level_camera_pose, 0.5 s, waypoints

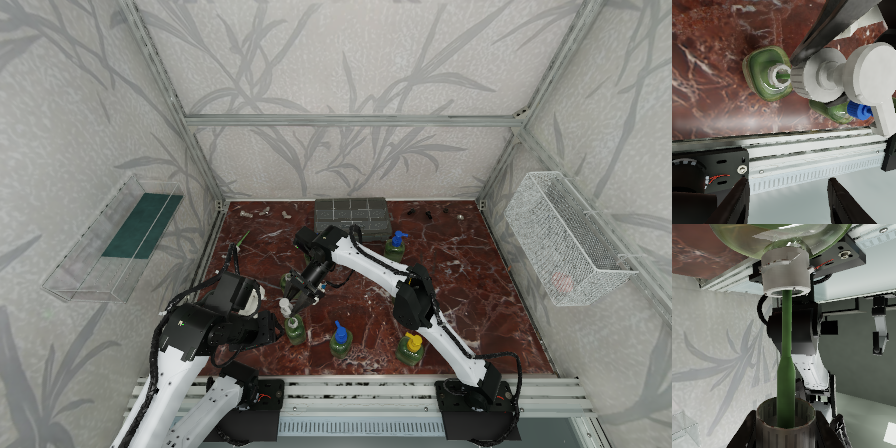R -132 700 288, -60 36 -72, 75 -7 -66, 32. L -161 677 215, 37 90 21, 91 -40 11, 47. Camera 886, -1 77 64, 100 1 0
R467675322440536428575493434032 L460669304537590521591460511047

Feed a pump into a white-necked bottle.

R467673322440536429575496434000 L460669304538590522591460510046
